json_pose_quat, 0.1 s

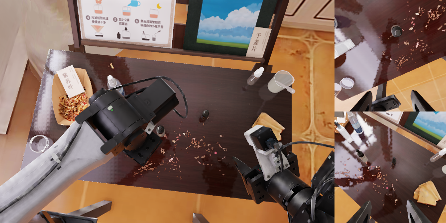R 247 -216 208, 54 43 -72, 62 -79 -1, 53. L 246 28 162, -1 0 -100, -48 -88 0, 57. Camera 179 -53 760, 24 3 -97, 14 -99 0
{"right": {"position": [0.247, -0.216, 0.208], "rotation": [0.126, -0.878, -0.302, -0.349], "gripper": 0.053}, "left": {"position": [0.246, 0.028, 0.162], "rotation": [0.001, 0.969, -0.245, -0.005], "gripper": 0.057}}

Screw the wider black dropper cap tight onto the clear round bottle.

{"done": true}
